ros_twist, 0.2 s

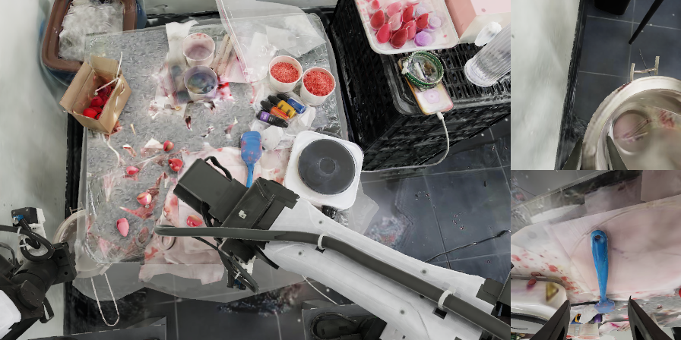R 232 -34 67, 28 -6 -96, 24 97 1, 53. L 207 342 -62, 52 7 -85, 15 -99 1, 19. Camera 118 1 682, 28 -8 -96, -10 -99 5

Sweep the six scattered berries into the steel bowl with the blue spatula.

right_twist: {linear: {x: -0.001, y: 0.002, z: 0.000}, angular: {x: 0.00, y: 0.00, z: 0.00}}
right_gripper: {position: 0.050}
left_twist: {linear: {x: 0.003, y: -0.001, z: 0.001}, angular: {x: -0.01, y: -0.03, z: 0.02}}
left_gripper: {position: 0.001}
